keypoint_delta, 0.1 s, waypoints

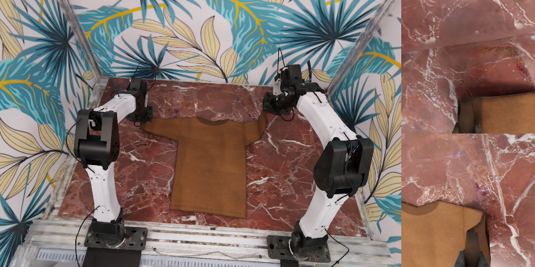R 269 716 580, -19 87 45, 97 25 -7, 11. L -236 843 619, -6 93 36, 99 8 -5, 11. Camera 884, 2 84 54, 100 -2 0

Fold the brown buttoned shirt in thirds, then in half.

R474470500481491498457491499 L500500499489499503511501502
